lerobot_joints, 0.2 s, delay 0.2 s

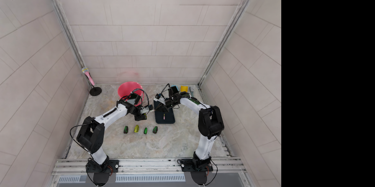R joints 17 110 83 -47 -49 -46, 352 -69 130, -4 77 -64, -93 21 31, 6. L joints -32 96 71 -37 25 44, 298 27 131, 12 -59 -80, 99 12 6, 45. Camera -127 66 892, 65 -1 -76, -1 -100 0
{"right_j1.pos": 16.6, "right_j2.pos": 109.6, "right_j3.pos": 82.7, "right_j4.pos": -47.1, "right_j5.pos": -48.9, "right_j6.pos": -45.6, "right_grip.pos": 6, "left_j1.pos": -32.2, "left_j2.pos": 95.8, "left_j3.pos": 70.7, "left_j4.pos": -37.1, "left_j5.pos": 25.3, "left_j6.pos": 44.4, "left_grip.pos": 49}

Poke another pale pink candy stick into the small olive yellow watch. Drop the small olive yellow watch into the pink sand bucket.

{"right_j1.pos": 20.1, "right_j2.pos": 123.0, "right_j3.pos": 105.5, "right_j4.pos": -75.9, "right_j5.pos": -53.6, "right_j6.pos": -64.9, "right_grip.pos": 0, "left_j1.pos": -29.6, "left_j2.pos": 92.7, "left_j3.pos": 69.5, "left_j4.pos": -33.0, "left_j5.pos": 21.7, "left_j6.pos": 40.1, "left_grip.pos": 37}
